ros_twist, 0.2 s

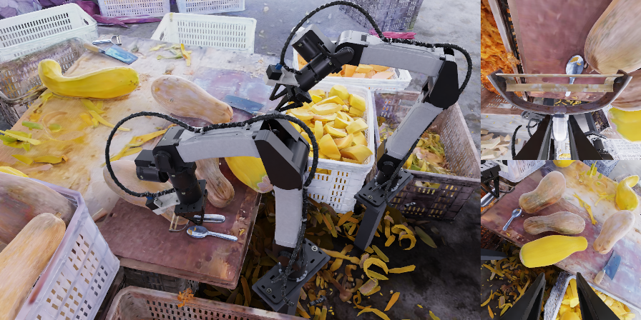R 293 -7 592, 47 50 -73, 85 -47 22, 44. L 225 335 438, -12 -14 -98, 68 -73 2, 23. Camera -281 673 1210, 53 -50 -69, -68 -73 1

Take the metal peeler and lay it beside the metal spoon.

right_twist: {linear: {x: -0.003, y: -0.001, z: 0.000}, angular: {x: 0.00, y: 0.00, z: 0.00}}
right_gripper: {position: 0.045}
left_twist: {linear: {x: -0.020, y: 0.037, z: -0.161}, angular: {x: -0.02, y: 0.01, z: 0.01}}
left_gripper: {position: 0.017}
